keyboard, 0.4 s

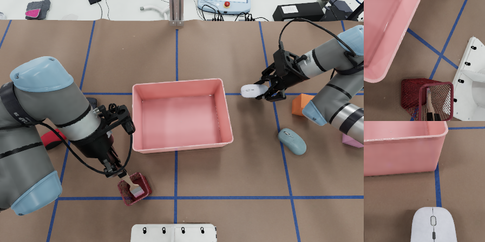R 298 631 355, -50 87 1, 1 0 100, 56. L -161 534 45, 25 86 -45, 43 -51 -74, 6. Camera 684, 1 94 34, 100 -1 0

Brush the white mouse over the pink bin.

R> a5 r22 s2 x40 L> a2 r18 w3 x6
